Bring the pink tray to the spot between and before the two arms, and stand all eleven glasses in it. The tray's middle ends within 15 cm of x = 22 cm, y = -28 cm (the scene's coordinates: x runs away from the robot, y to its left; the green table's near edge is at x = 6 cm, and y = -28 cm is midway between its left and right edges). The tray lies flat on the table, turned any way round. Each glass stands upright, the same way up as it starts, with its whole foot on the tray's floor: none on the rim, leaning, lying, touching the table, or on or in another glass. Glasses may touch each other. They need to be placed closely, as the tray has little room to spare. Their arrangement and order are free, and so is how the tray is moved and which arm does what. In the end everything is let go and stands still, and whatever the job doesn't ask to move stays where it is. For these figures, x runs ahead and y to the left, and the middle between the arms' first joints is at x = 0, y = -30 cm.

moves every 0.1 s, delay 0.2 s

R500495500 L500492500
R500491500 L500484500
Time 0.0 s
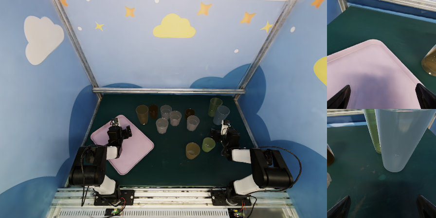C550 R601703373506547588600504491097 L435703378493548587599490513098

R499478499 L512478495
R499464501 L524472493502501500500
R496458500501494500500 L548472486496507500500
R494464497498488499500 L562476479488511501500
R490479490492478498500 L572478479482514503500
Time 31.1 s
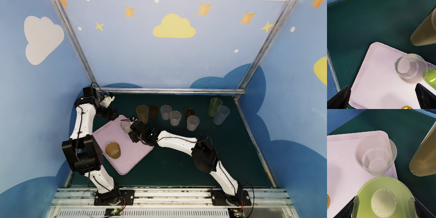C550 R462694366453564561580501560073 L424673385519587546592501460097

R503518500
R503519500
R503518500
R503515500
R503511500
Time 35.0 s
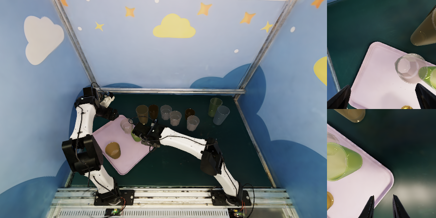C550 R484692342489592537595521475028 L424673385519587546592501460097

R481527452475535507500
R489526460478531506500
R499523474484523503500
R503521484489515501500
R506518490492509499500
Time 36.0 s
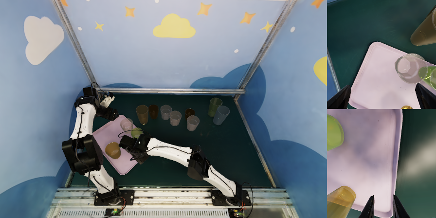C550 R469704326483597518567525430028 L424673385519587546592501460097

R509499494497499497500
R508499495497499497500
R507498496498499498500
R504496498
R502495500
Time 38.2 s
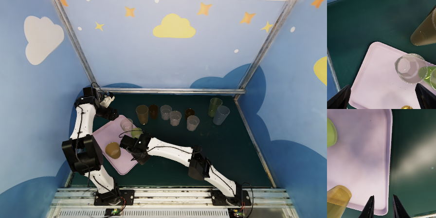C550 R471703324485598514568521430028 L424673385519587546592501460097

R497520501
R495517502
R498520501
R498519501
R499519501
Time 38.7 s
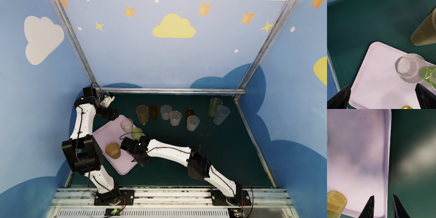C550 R471709324485598514568521430028 L424673385519587546592501460097

R499518502
R499519502
R499517501
R500515501
R501514501
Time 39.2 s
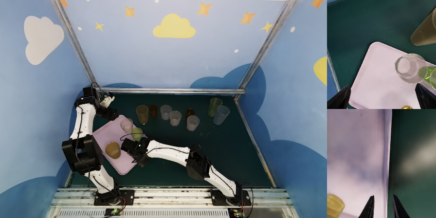C550 R470711324484598515568521430028 L424673385519587546592501460097

R501514501
R501513500
R501513500
R502513500
R502513500
R503512500
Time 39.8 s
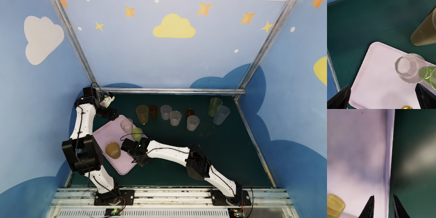C550 R470712324484598515568522430028 L424673385519587546592501460097

R502508500
R501503501
hold
R500498501
R500498501
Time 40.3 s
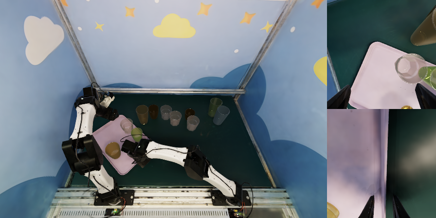C550 R471715324486598514568520429028 L424673385519587546592501460097

R500498501
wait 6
R499498500500500500477
R499499500500500500477
R499498500500500500490
R498498500
R498498501
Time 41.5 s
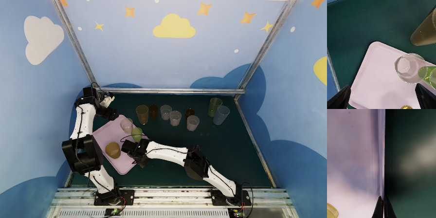C550 R471715324487598514568520429004 L424673385519587546592501460097

R499498501
R503499497500499501500 L503499502
R508499494 L507499503
R520499488500498501500 L518499508
R531499481500497500500 L527498512
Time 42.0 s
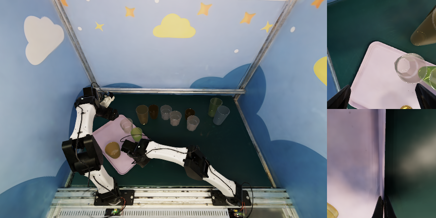C550 R471715324486598515568521430004 L424673385519587546592501461097

R549499472499494498500 L541497518
R560499466499493498500 L548496523
R567499466498490498500 L552495528
R568499468498488498500 L553496532501497499500
R567499474498486498500 L552498532501496499500
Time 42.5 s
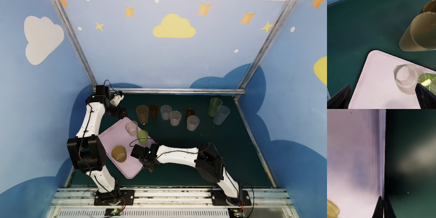C550 R488715316484597516570523433004 L442672389521587545590501457097

R566499479498485499500 L550499530500495499500
R568499485498483500500 L544500526500495500500
R570499492498481500500 L539500524500495500500
R570498499498480500500 L527508517499495500500
R568498504498479500500 L519514513499495501500
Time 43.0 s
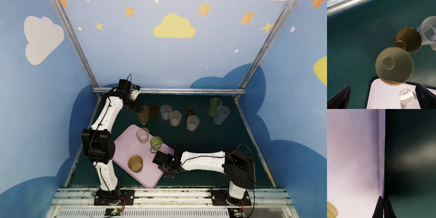C550 R512715309484598514579521443004 L463671398522586546590500456097

R566499508498477500500 L509517508499496501500
R563498511499475501500 L504516509500497501500
R561498515499473501500 L500513508
R560498516499471501500 L499511507
R551499515499472501500 L500509506
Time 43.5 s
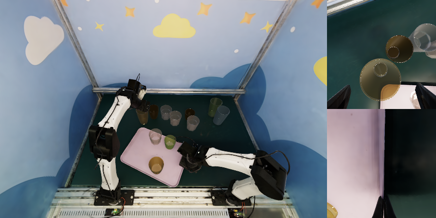C550 R543714317483598510589520459004 L471674400521587545591499459097

R542500511498473502500 L500510505
R526500502498477502500 L500510505
R515500496498480502500 L499509505
R504500492498485503500 L500508504
R499499491498488503500 L500505503
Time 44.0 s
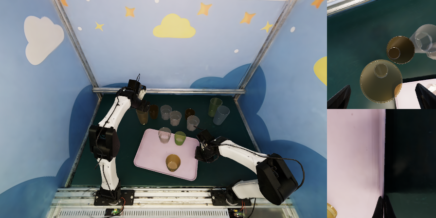C550 R562714326483598507595518476004 L471675401521586546591500459097

R496497491498491503524 L500502502
R496495492498492503524
R495478493498494504514
R495462494499496504500
R495462502499497504500
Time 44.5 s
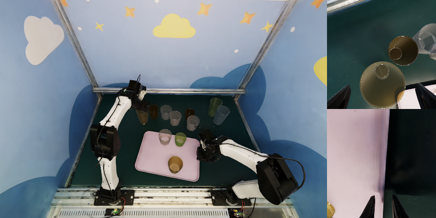C550 R563713325484599505597517483027 L470677402520587546592500460097

R496472507499497504500
R497480523499494501500
R497480539501491498500
R494472561509483496500
R494466572517476494500
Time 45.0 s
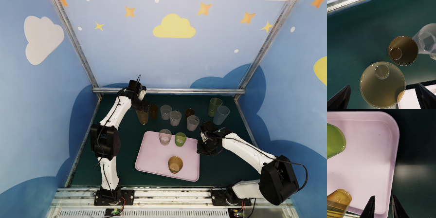C550 R561700335482598507597518486027 L470677402520587546592500460097

R496464576522472493524
R497465576524470492524
R497470573523470493536
R496474571523471494524
R495490559520475497536
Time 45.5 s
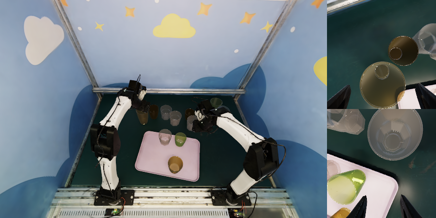C550 R559685368485595529598510517061 L470677402520587546592500460097

R495503549519478499524
R494513531515482501513
R492516521513485502500
R492512511509489503500
R491505508506492504500
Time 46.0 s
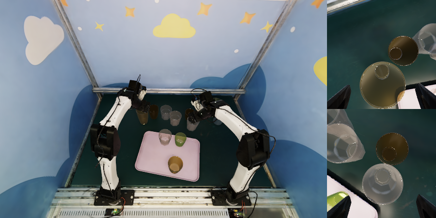C550 R560686385483589542592499539097 L470677402520587546592500460097

R492499507505495504500
R493499506504496504500
R494499504503497504500
R494500503502497504500
R495501501502497503500
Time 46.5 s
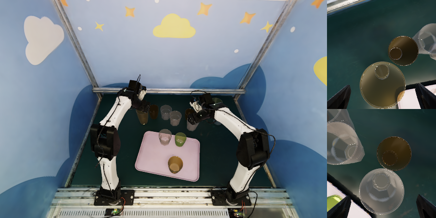C550 R559688387481587545590497543097 L470677402520587546592500460097

R497501500501498502500
hold
R499498501
R500498500
R501498500
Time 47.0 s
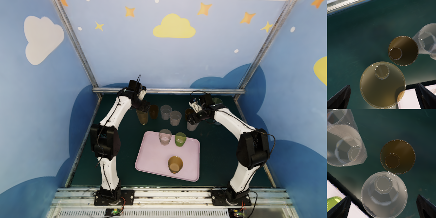C550 R558688387477586545589499546097 L470677402520587546592500460097

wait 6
R500508499
R500515499
R501519500
R500517502
R499514505
R499513505
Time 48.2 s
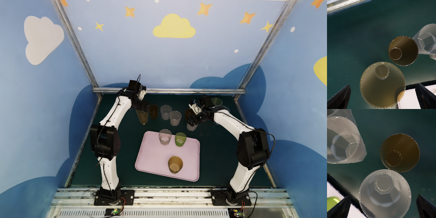C550 R558693386477587544589500546097 L470677402520587546592500460097

R499514504
R500515503
R500517503
R500517503
R500515503
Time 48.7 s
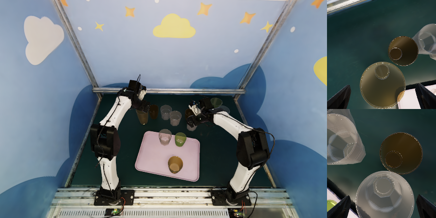C550 R558695387477586546589499546097 L470677402520587546592500460097

R500512502
R500510502
R500509502
R500509501
R500509501
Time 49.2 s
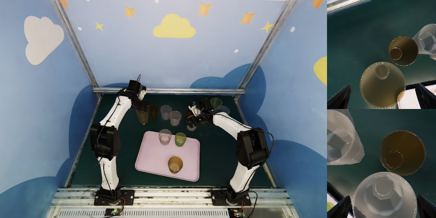C550 R558697387477585547589499546097 L470677402520587546592500460097

R500509500
R500506500
R500502500
hold
hold
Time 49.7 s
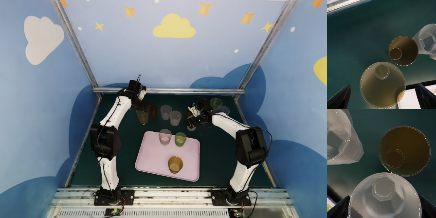C550 R558699387477586545589500546097 L470677402520587546592500460097

hold
R500499501500500499473
R500499501500500499473
R500499500500500499485
R500499500500500500489
R499499500500500500489
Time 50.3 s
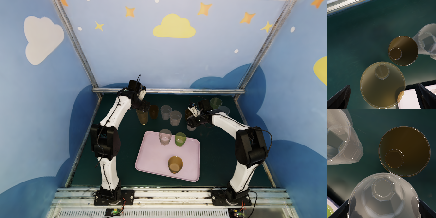C550 R558699387477586546589499546082 L470677402520587546592500460097

R499499500500500500489
R500492500
R500485500
R498464498
R495445496
R487431485501501500490
R480426471501502501490
R467432450
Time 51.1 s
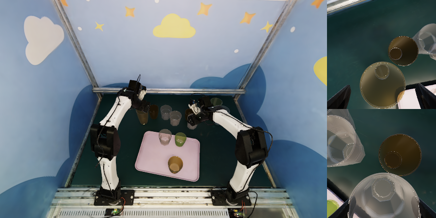C550 R558690388479587545589498545082 L470677402520587546592500460097

R461440438500504501490
R458455431499506501490
R457466430499508501490
R459474432500510501490
R460478433501512501490
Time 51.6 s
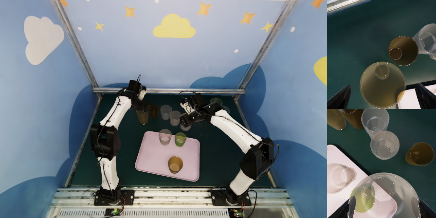C550 R537671366477587543587499549082 L470677402520587546592500460097

R464483439502512502490
R468485445502513503490
R479494462503513503490
R486503475504513503490
R496510490504511503490
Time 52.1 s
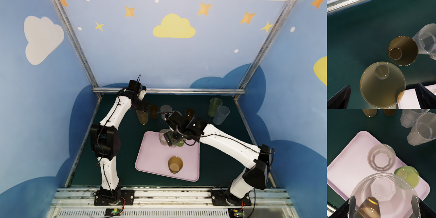C550 R518670341479589541588498548082 L470677402520587546592500460097

R502515499503510502490
R503507504504507502490
R501497506504506504490
R499493506505504504490
R501494504504503503490
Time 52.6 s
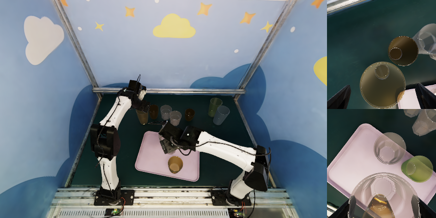C550 R516676336483589543591498541082 L470677402520587546592500460097

R502494503504503502490
R503494503503503502490
R502493502503502502490
R501493501502501502490
R501493500
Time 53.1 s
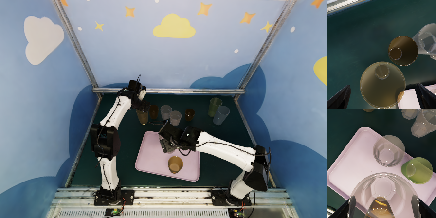C550 R516676337483588545592498538082 L470677402520587546592500460097

R500495500
R500497499
hold
hold
hold
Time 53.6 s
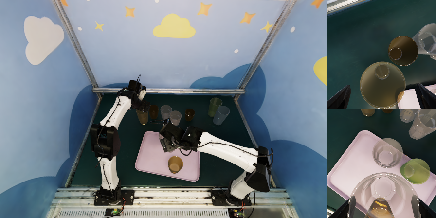C550 R516674337482587547593499538082 L470677402520587546592500460097

hold
R500515500 L500506500
R500530499 L500513500
R500541499500500500490 L500519501501499500500
R497533500 L500519501
R493524503502500503490 L500514502
R490518505503500504490 L500508504503499499500
R492519504502500503490 L500508503
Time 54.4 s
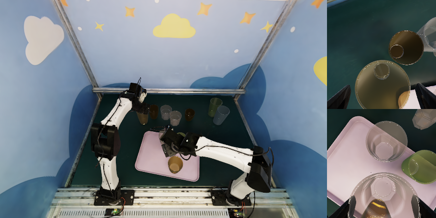C550 R518686335484588545592497538082 L470682401520588544592500460097

R495519503 L500508502
R495518503 L500507501
R496516503 L500506501
R497516503 L500505501
R497517502 L500504501
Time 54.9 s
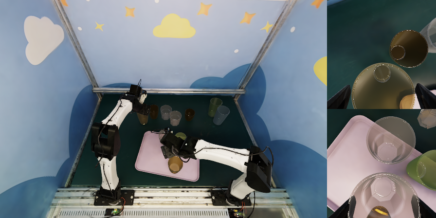C550 R517692336481586547592500538082 L470686402520587545592500460097

R498519502 L499505500
R498519502 L499506500
R499518502 L499505499
R499516501 L500502500
R499513501
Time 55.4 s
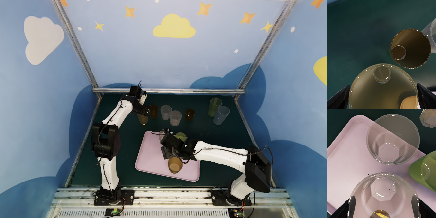C550 R516694336480586548592501538082 L470687402520587545592500460097

R500512501
R500512501
R500512501499501497490
R501511501
R501506500 L500496500
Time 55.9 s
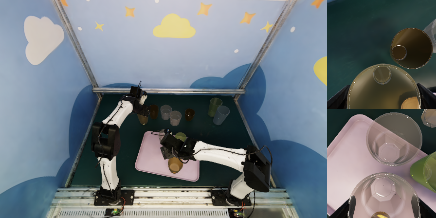C550 R516696336480586547592500538082 L470688402520587545592500460097

L500496500
L500496500
L500496499
L499496499
L499496499
L500496500
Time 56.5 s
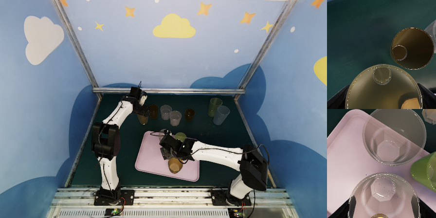C550 R516698337482586547593499537082 L470689402520587545592499461097

L500497500
hold
hold
hold
R500500500500500500514 L500499500500500500473
R500500500500499500512 L500499500500500500473
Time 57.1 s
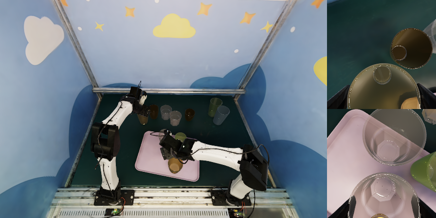C550 R516698336482586547593499537082 L470688402520587546592500461097

R500500500500500500509 L500499500500500500486
L500499500500500500489
L500499500500500500489
L500499500500500500489
R501494499 L500496500
R501487499 L500492500
R501471500 L501482499
R500454502 L501472499
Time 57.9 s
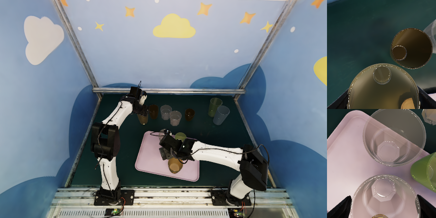C550 R516698336482586547593499537093 L470688402520587546592500461082

R502448514500497501500 L504465494
R508452524500495501500 L506465488
R516468543499493499500 L511470473
R519481558498490498500 L516473464
R516492568498487498500 L520478454
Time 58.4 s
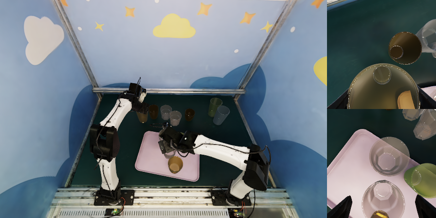C550 R517683345481585549593499538093 L471678398519587545592500461082

R511503572497484498500 L521487446
R508508571497481499500 L520496446
R506506572498480500500 L519499450
R504502567498481501500 L515502459
R503501561499482501500 L512503466499497501490
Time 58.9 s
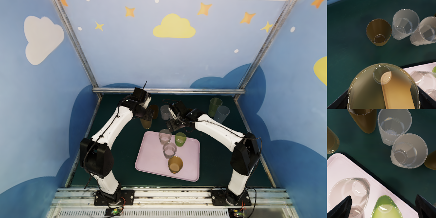C550 R526683377479586547589498545093 L480670377521586546591500458082

R501506544498484501500 L507509476499497501490
R501512530497486501500 L505515483499497501490
R499516512496488501500 L501517492499497501490
R497517503496490501500 L501515500
R497510498497493502500 L502507506502498500490
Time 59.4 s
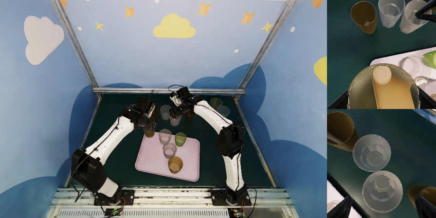C550 R529686399474586544583496555093 L484673364520588544591500459082

R497505497498495502500 L502503507503499499490
R498505498498496502500 L503501506503499499490
R498504499498497502500 L502501505
R498503499498497503500 L502501505
R498503499498497503500 L502501505
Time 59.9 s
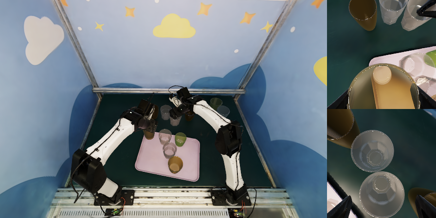C550 R529688398473586542581497559093 L484675365519588544592500460082

R498503500499498502500 L501501504
R499503501 L501502502
R499503500 L501502501
R499503500
R500503500
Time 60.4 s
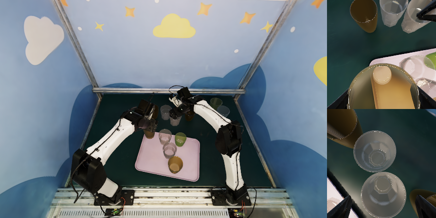C550 R528688398470586541580499560093 L484675366520587546592500460082

hold
hold
hold
R501509500 L499511500
R501516501 L500518500
R501520500 L499522500
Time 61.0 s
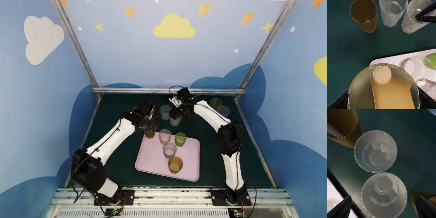C550 R528689398470586541579499561093 L484675366520586546592500460082

R500515503 L500517502
R500510504 L502511504
R499507505 L502508504
R500506504 L502507504
R500506503 L501507503
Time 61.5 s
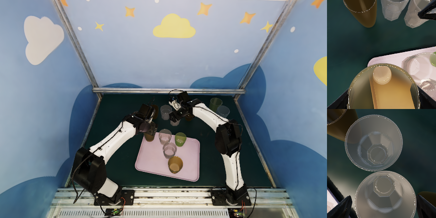C550 R529696397470587539579500561093 L484683365519587545592500460082

R500506503 L501508502
R500507503 L501509502
R500504503 L500507501
R500502502 L501503502
L501501502
